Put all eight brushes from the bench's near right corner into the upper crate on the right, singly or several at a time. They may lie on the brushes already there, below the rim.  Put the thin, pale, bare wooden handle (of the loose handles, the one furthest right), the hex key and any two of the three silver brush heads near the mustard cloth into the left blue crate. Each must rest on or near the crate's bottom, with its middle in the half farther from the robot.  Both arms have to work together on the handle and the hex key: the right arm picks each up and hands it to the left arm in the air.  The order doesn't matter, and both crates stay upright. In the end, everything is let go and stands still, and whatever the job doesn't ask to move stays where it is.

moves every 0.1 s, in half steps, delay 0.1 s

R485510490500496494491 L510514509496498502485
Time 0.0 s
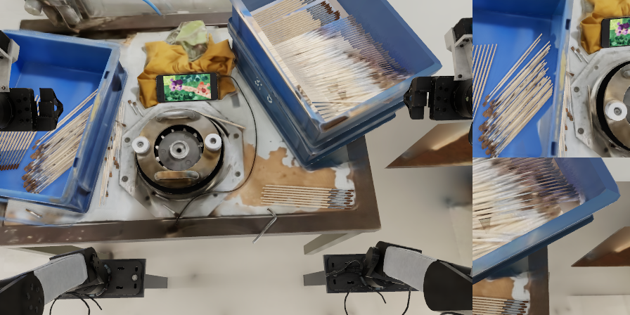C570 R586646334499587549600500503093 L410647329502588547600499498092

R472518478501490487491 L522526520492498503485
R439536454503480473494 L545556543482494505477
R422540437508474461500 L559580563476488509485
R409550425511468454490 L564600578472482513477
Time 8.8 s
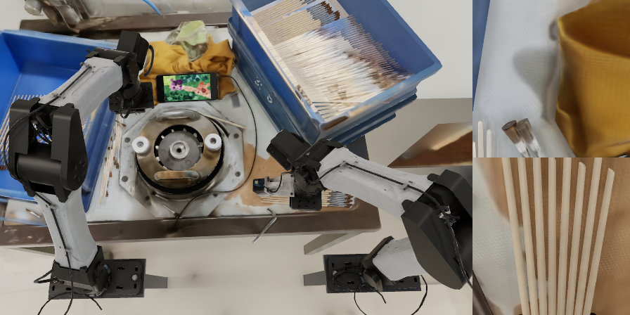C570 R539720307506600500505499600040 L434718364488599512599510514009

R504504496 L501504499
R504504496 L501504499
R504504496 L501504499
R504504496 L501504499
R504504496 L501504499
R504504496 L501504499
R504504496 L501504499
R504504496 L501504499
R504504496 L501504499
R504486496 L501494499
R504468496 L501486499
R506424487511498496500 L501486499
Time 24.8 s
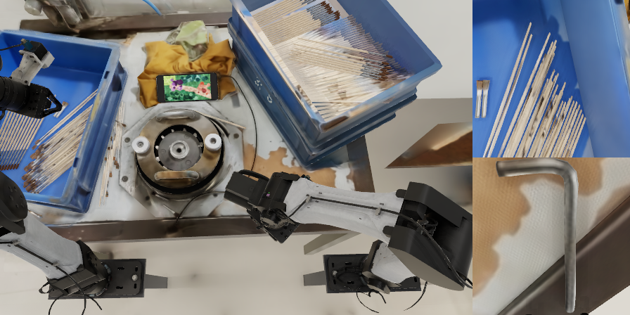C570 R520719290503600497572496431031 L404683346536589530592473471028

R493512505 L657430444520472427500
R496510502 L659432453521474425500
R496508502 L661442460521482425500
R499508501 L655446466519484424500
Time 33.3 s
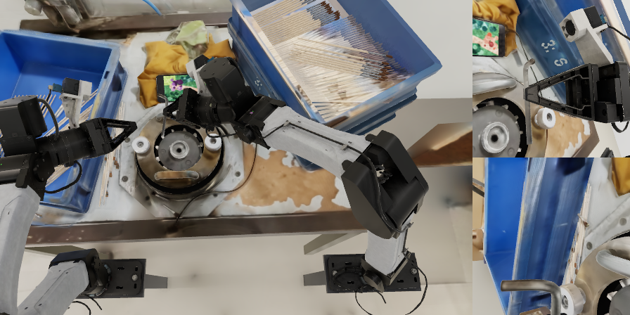C570 R460681344415549519551585511005 L448669330575544550560423477028

R473414503517488523496
R475416504517490523496
R478424504516492522496
R487448502511494515496
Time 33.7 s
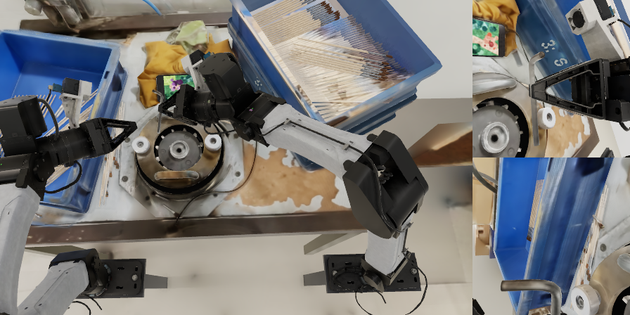C570 R458675345411542518545588517005 L448669330575544550560423477028

R494468500506498508496
R500480500
R500488500
R503490500
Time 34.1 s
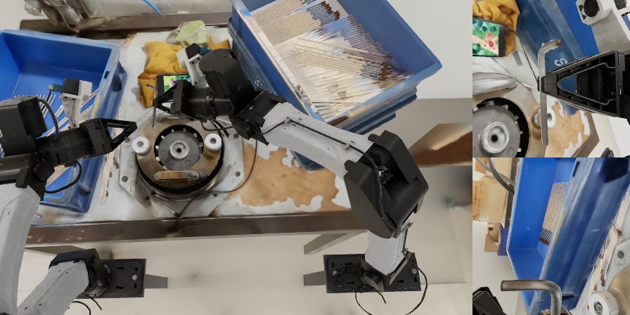C570 R457672345409539517542589520005 L448669330575544550560423477028

R503492500
R503492500
R503492500
R503492500
R501492499
R501496499
hold
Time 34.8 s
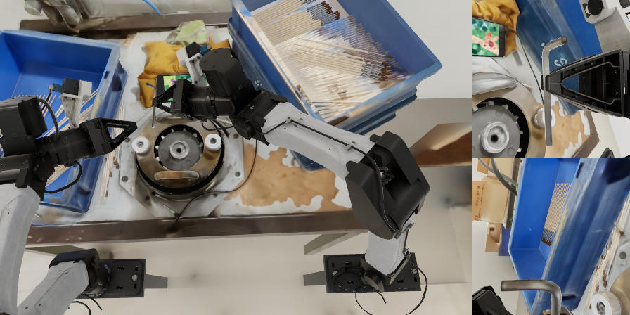C570 R457670345409538517541589520005 L448669330575544550560423477028

hold
R500506500
R500506500
R500506500
R500504500
R499504499
R499504499
R500504500
R500504500 L514506505
R500504500 L530512508500498500500
R499504499 L538516515
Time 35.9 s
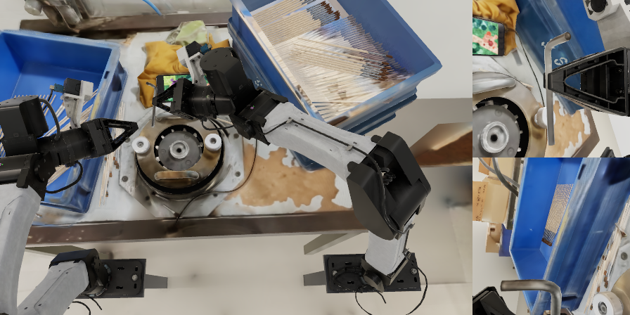C570 R457670345409538518541589520005 L451671329576544548560423476028

R500504500 L533510524503492500500
L520500531506490500500
L513496533507490498500
L508496531504490498500
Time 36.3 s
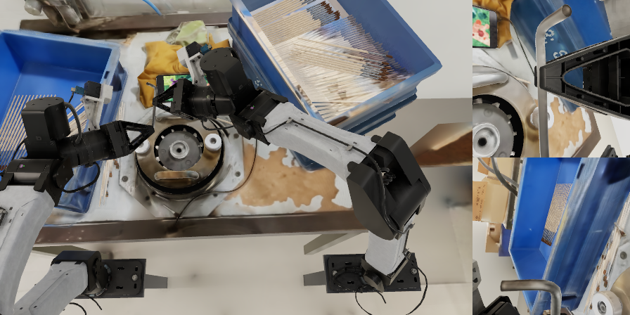C570 R457670345409538518541589520005 L456674331575545548560424477028

L507498525504492498500
L508496521504494498500
L505496518504494498500
L502496515503496497500
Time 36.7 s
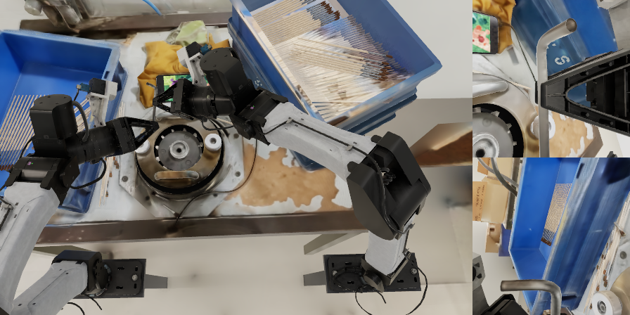C570 R457670345409538518541589520005 L458674333575545549561424478028

L499494513503496497500
L499494510503496497472
L498492509504496498472
L498492509504496498490
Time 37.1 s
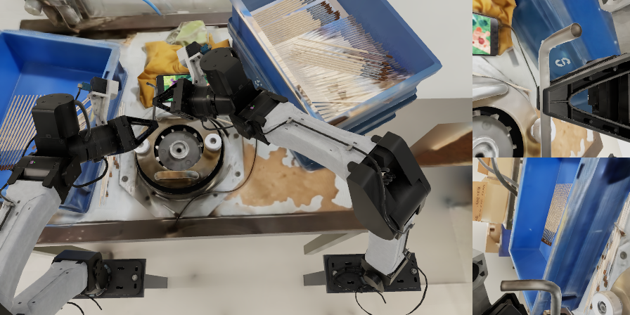C570 R457670345409538518541589520005 L458675333575545549560423478005

L496492507
L496492507
L498492506
L498492506
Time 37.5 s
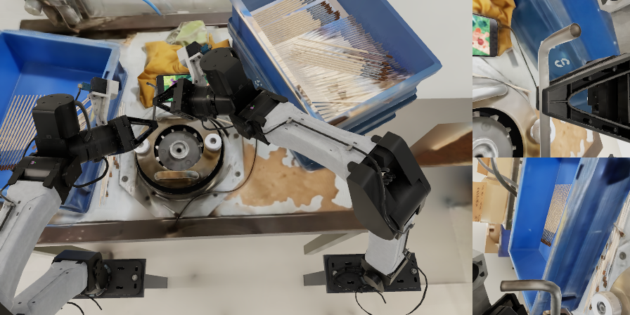C570 R457670345409538518541589520005 L458675334575544549560423478005

L498492506
L499492504
L497494503
L499494501
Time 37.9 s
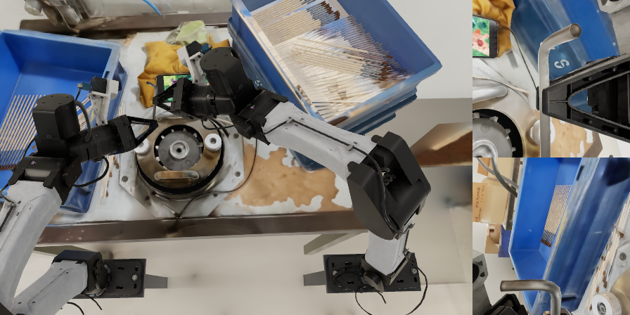C570 R457670346409538518541589520005 L458674334575544550560423478005

R500504500 L499494501
R500504500 L501496501
R500504500 L501496501
R500504500 L501496501
R500506500 L499496501
R500506500 L499496501
R500506500
R500506500
R501506499
R501506499500500500526
R501506499500500500526
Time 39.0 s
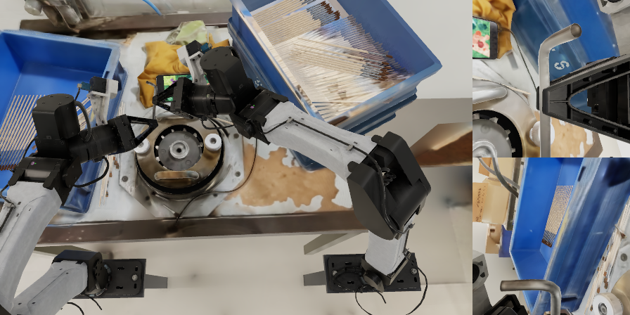C570 R457670346409538518541589520020 L458673335574543551560423478005

R501506499500498500519
R501506499 L502506494
R501506499 L501508493496504502496
R500506497 L501508493496504502496
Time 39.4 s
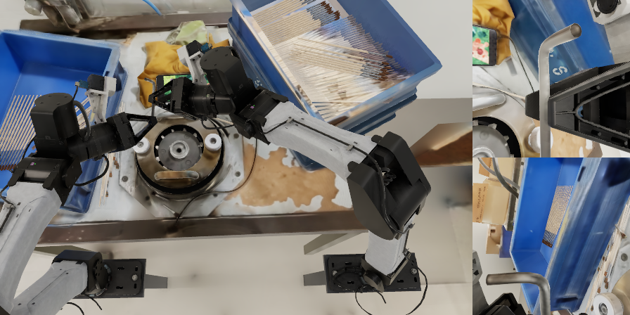C570 R457670346409538518541589520030 L458673335574542552560423477005

R514498493 L501508493
R528490493 L502508494
R548486491505494494500 L480504504498500506496
R563474495509492490500 L460500515499498513496
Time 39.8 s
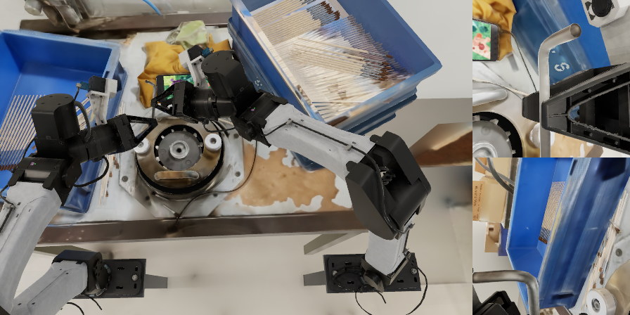C570 R459673344409539516542589519030 L458674334574545550561424478005

R578490505521478468500 L416498538502492525496
R581510508530462451500 L387504547499492537496
R581534508538448432500 L366522549494492546496
R584556508543438421500 L357536547489496552496
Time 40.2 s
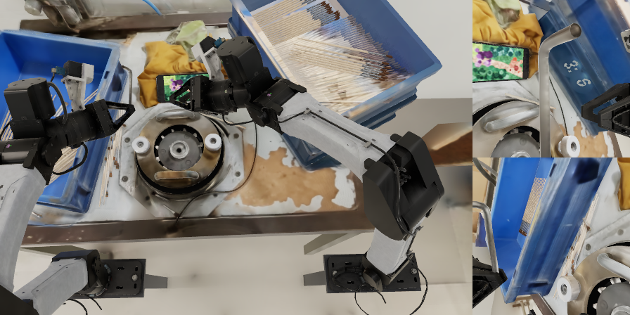C570 R470671350417554513555573540030 L437671345560555558575436482005

R594594500541432408500 L355550546485500556496
R605616496538430400500 L354558547481504558496
R612612495535430397500 L360574547477508560496
R615596497534430402500 L364586548474510560496
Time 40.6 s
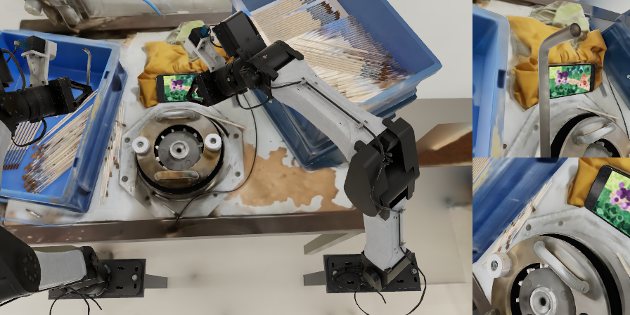C570 R480685355444582507561535571030 L413676357541572556590459486005

R607574496527438412500 L380608548468510560496
R597558495524444422500 L392624549465510560496
R579540492515458438500 L419626540467508556496
R563526492510468453500 L438622534471506551496
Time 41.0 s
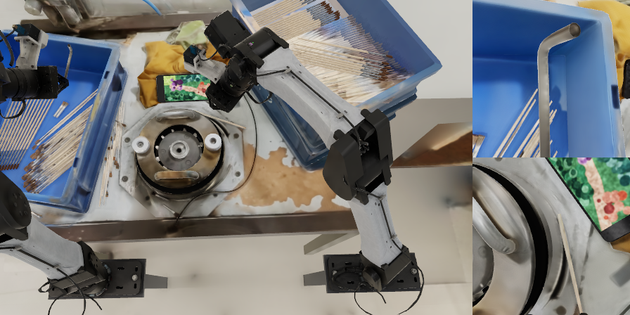C570 R491694357472595509549506587030 L397693367522588543597482486005

R543510490504480469500 L459602522477504541496
R529502488500486479500 L473584524486504533496
R519496487498492487500 L480568520493502523496
R515496486495494490500 L485560514497500516496
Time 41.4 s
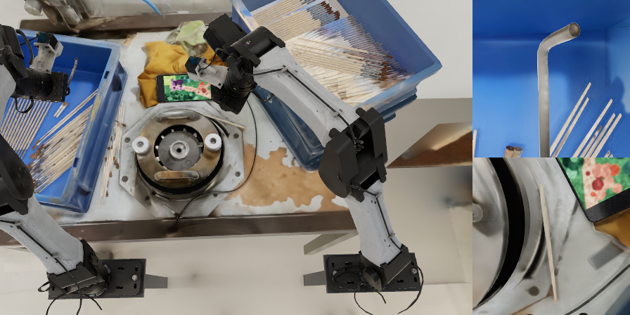C570 R494695358478597511544500590030 L394704370510593536599495484005

R513498485494496492500 L490556505496498510496
R512498484495498493500 L497558497495498506496
R510498485495498493500 L502556494493498502496
R508500488496498496500 L505552491492500501496
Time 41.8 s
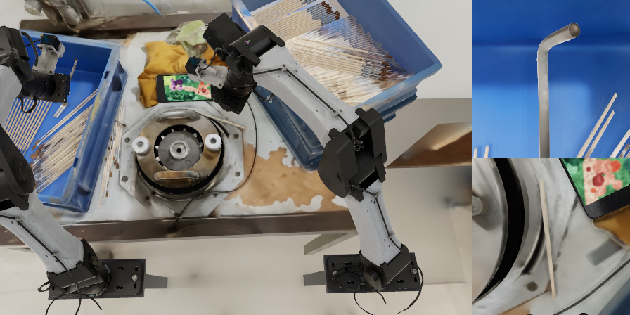C570 R495695356481598509542500591030 L392708371507592538599499485005

R505498491 L507546493492500501496
R503498497 L506542490492500501496
L508540488492498501496
L509538487492498501496
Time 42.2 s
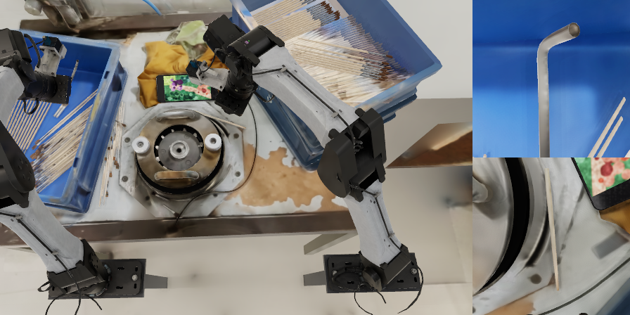C570 R496695356482598508542500591030 L391710372506592538599500485005

L509536487492498501496
L509534487492498501496
L506532487491498498496
L508532485491498498496
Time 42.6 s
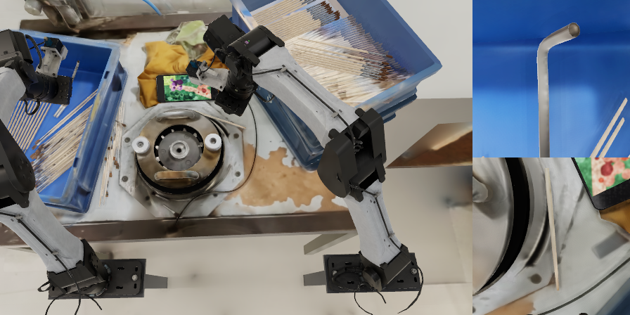C570 R496695356482598508542500591030 L392711371506593537599500484005

L506528487491498498496
L505520491493498499496
L503508497
hold
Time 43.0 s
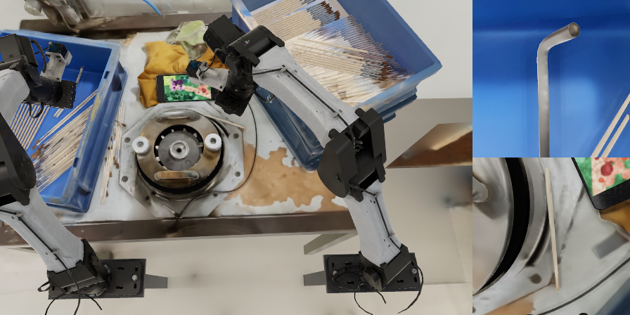C570 R496695356482598508542500591030 L393714370506594534599499485005

hold
hold
hold
R499512499505506491500 L500498500500500500515
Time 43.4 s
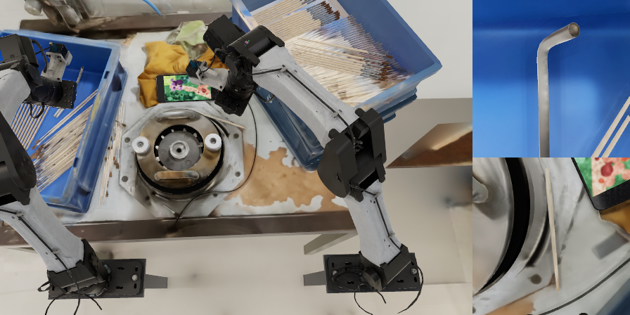C570 R496695356482598508542500591030 L393714370506594534599499485006

R497526497509510484500 L500498500500500500515
R504558498511518472500 L500480500500500500512
R514590499511526464500 L499460499
R529602504501520477492 L509424478508498485500
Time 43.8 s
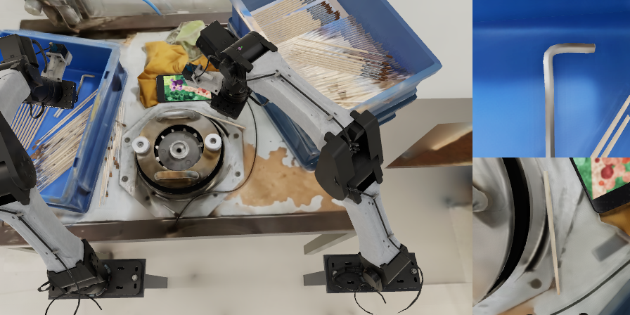C570 R494700354490599513545493589029 L393714369507594533599498485019

R540602509494512492492 L517390459518496473500
R540580509492502506500 L546356433527496454509
R531550514495496517500 L561336415533494441510
R512522513501492520500 L590338419529496434505
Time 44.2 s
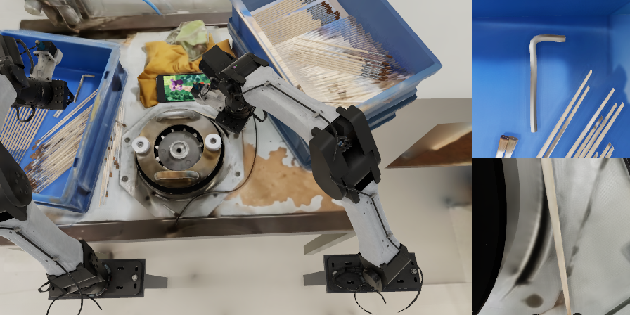C570 R502717353493600505547499588023 L397695360521587544598483489028

R494504510504490520500 L614350425523500432500
R486494509508492515500 L637372426515504428500
R489498506506496511500 L649388419512506426500
R496502502503498505500 L665402416509510423500
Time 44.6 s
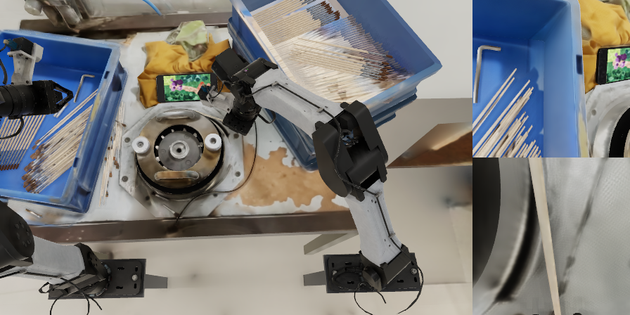C570 R500719354487599506545501589023 L411678351541575552591459488029

R499500501 L671406419511514424500
R501502499 L653416433510516431500
R505506497 L631422445509514439500
R507506495 L594434466510512453500
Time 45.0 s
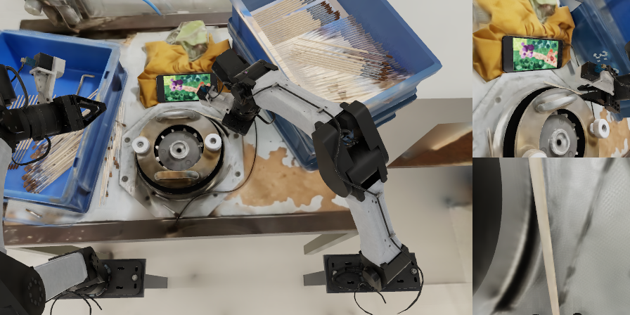C570 R500719354485599507544500590023 L437668338567556550571432482029

R507506495 L568446477509508463500
R507506495 L539458489510506474500
R507506495 L522466496510504482500
R507506495 L513470498511504491500
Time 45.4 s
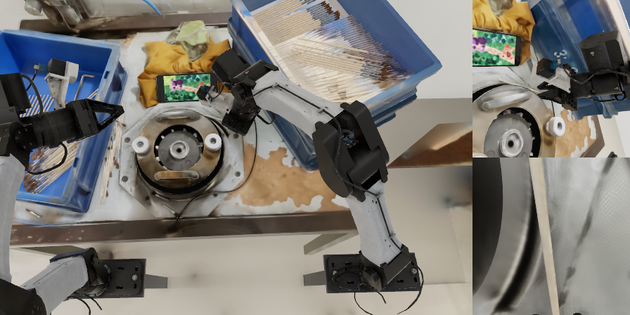C570 R499719354484598508544500590023 L442665337572548549563424482029

R507506495 L511474496511506494500
R507506495 L511476494512506495500
R507506495 L511476494512506495500
R507506495 L510480495511506496500
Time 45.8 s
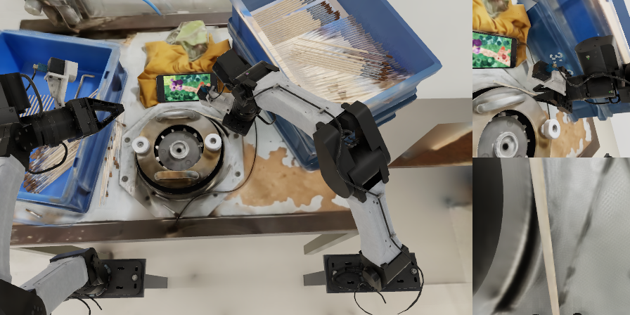C570 R499719354484598508544500590023 L443663337574545550561424479029

R507506495 L505486497507504498500
R507504495 L503494500
R507506495
R507504495
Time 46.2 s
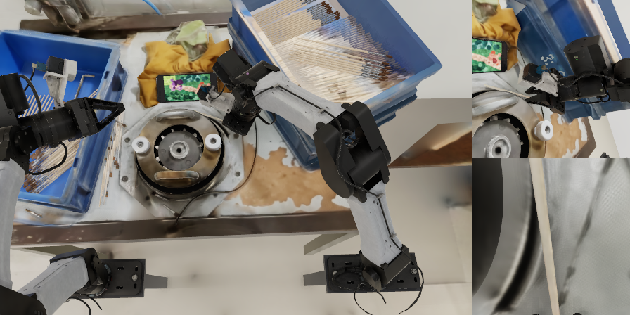C570 R499719354484598508544500590023 L443662336575544550560423477029

R507504495
R505504497
R504504498
R504504498
R504504498
R504504498
R504504498
R504504498
R504504498
R504504498
R504504498
R503504497
R503504497499500499487
R503506497499500499487
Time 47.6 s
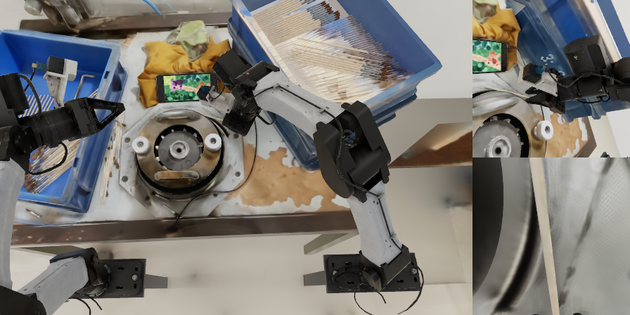C570 R499719354483598507544501590013 L443662336575543550560423477029

R503506500501500499484
R502506504503500497491
R502506507
R502506507
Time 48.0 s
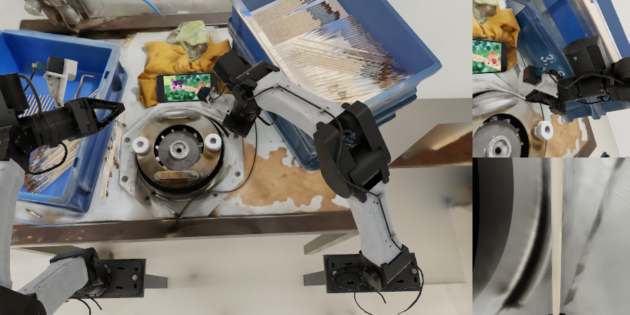C570 R499719353483598506544502590004 L443662336575543550560424477029

R502506507
R502490507
R502474507
R494438510505518494498
R485404514507534493498
R464372511507560507498
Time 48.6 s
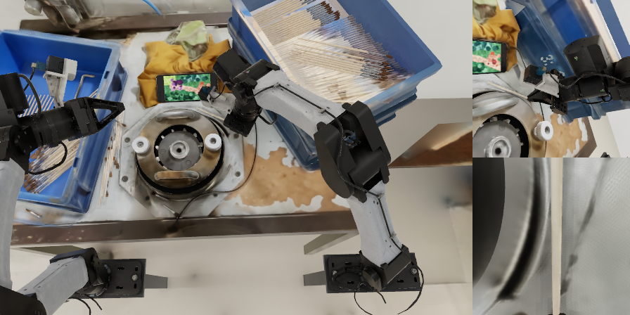C570 R502713355491599509552497586004 L443662336575543550560424477029

R442356505509576524498
R431358482498576554498
R425350471491568580498
R407340466491560604498
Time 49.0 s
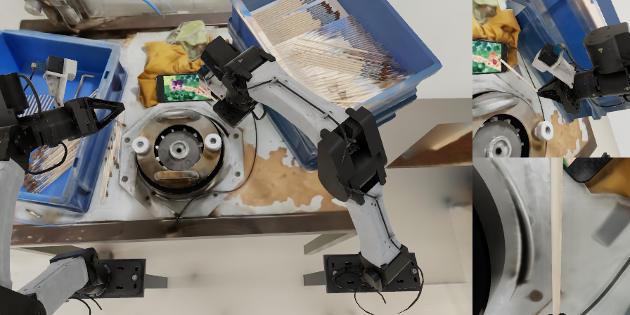C570 R498704352486599510575503567004 L443662336575544550560424477029

R385332473496554619498
R356338482498552626498
R335346485499550628498
R325352489498546626498
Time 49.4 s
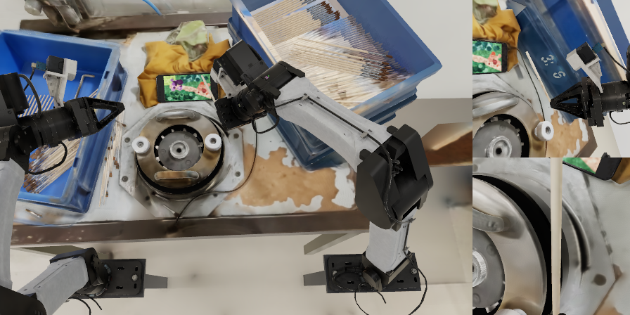C570 R489694346452586516583539539004 L443662336575544550560424477029

R319346484499540628498
R337338494503532620498
R358334500507528610498
R387332507510520594498
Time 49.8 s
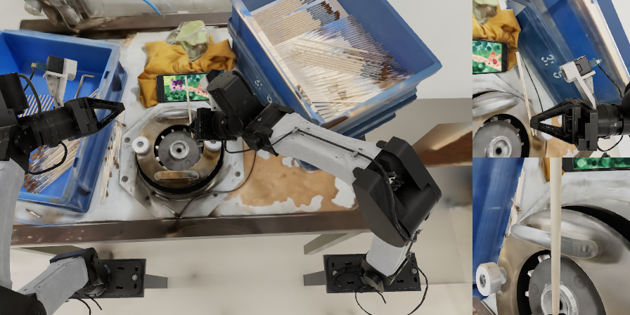C570 R468691341425560527565574518004 L443662336575544550560424477029

R413344508513514579498
R440366508514506560498
R457388507514502544498
R466402502512498535498
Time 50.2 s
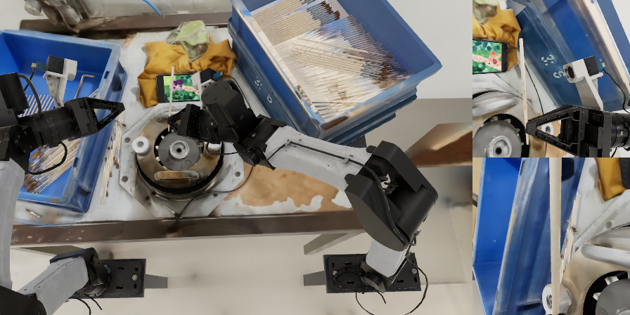C570 R462684342418546533553584514004 L443662336575544550560424477029

R470412498512496529498
R471418496513494528498
R473420495513492525498
R474424496514492523498
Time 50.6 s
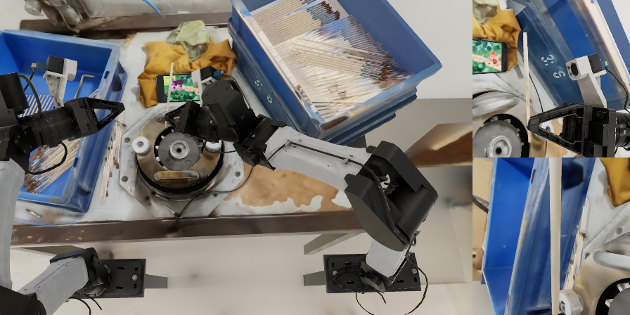C570 R461681342416542534549586515004 L443662336575544550560424477029

R480434496513494519498
R484440497510496516498
R490450499508496512498
R496460502506498508498
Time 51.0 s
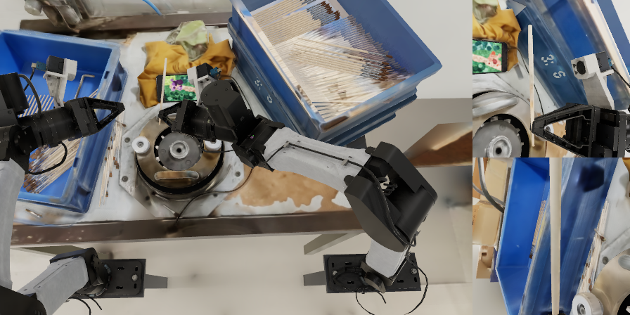C570 R458675342413535533543588519004 L443662336575544550560424477029

R499474501504500504498
R501490501
hold
R501508501
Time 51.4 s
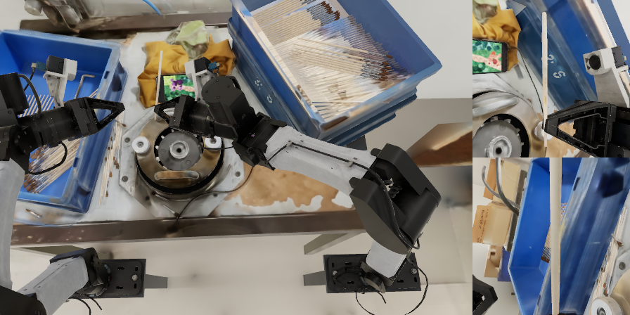C570 R458672342412532534541589520004 L443662336575544550560424477029

R501510501
R501510501
R501510501
R503508500
R503510500
R501508499
R501508499
R500506500
R500506500
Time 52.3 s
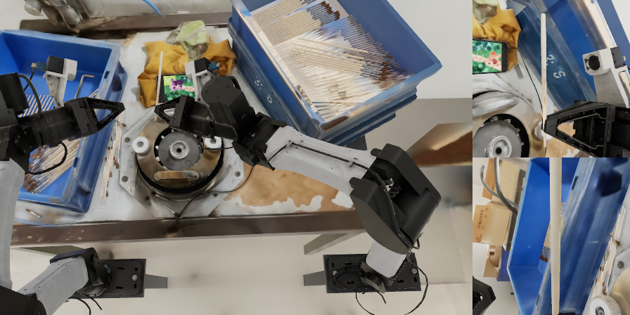C570 R458672342412533534541589520004 L443662336575544550560424477029

hold
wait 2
L514508515
L527514529
L543522551
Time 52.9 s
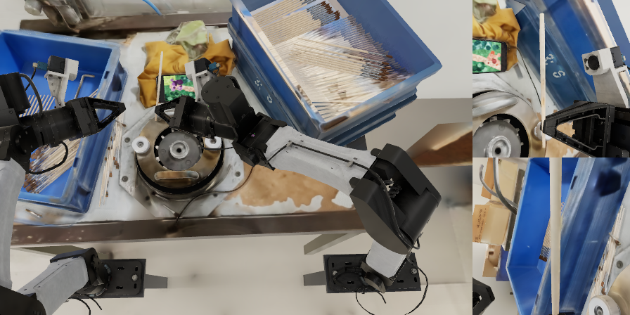C570 R458672342412534534541589520004 L446662337576544549560424476029

L548528566
L542530567
L535528563503492500500
L524522551504492498500
